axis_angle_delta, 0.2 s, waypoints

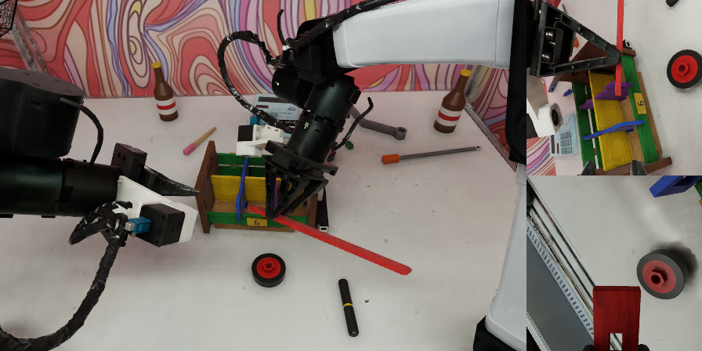R 198 -45 128, -44 42 -79, 56 -56 -61, 24. L 169 72 183, 39 -73 -56, -58 28 -76, 22. Camera -127 -34 495, 74 2 -68, 0 -100 -3

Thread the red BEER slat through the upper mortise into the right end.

right position: 0.1 0.4 0.5; rotation: 0.94 -0.33 0.06 0.7; gripper: 0.0
left position: 0.0 0.0 0.0; rotation: -0.61 0.50 0.62 0.4; gripper: 2.2
